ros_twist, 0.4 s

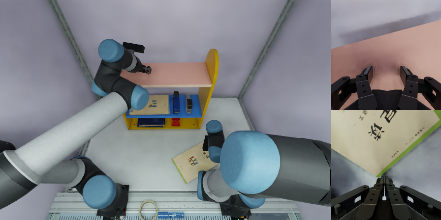R 214 -303 26, -20 -36 -91, 93 -36 -6, 1. L 519 153 438, 64 -23 -73, -34 -94 0, 50. Camera -133 32 898, 64 1 -77, 0 -100 -1

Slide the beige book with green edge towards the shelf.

right_twist: {linear: {x: -0.023, y: 0.037, z: 0.001}, angular: {x: 0.00, y: 0.00, z: -0.10}}
right_gripper: {position: 0.000}
left_twist: {linear: {x: 0.000, y: 0.000, z: 0.000}, angular: {x: 0.00, y: 0.00, z: 0.00}}
left_gripper: {position: 0.050}
